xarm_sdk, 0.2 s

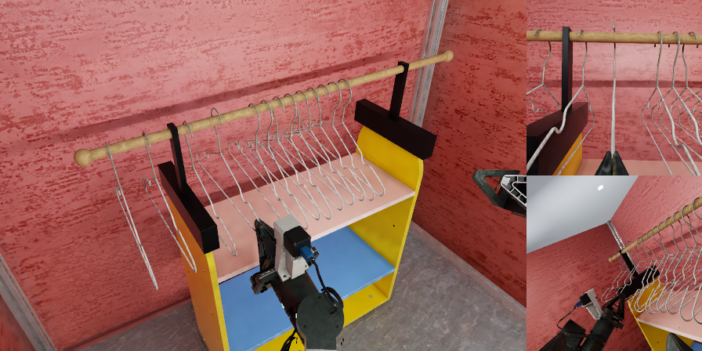R 270 -191 585, 57 73 37, 80 -38 -48, 70. L 417 148 527, 91 3 42, 2 -100 3, 2. Camera -2 351 952, 73 -37 -57, -47 -88 -3
right.set_servo_cartesian([269.8, -191.5, 585.4, -51.9, -52.8, -69.9])
right.set_gripper_position(638)
left.set_servo_cartesian([416.8, 147.9, 526.6, 4.6, -65.3, 177.1])
left.set_gripper_position(18)

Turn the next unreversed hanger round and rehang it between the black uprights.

right.set_gripper_position(642)
left.set_servo_cartesian([419.4, 145.7, 521.7, 2.9, -66.1, 178.6])
left.set_gripper_position(0)
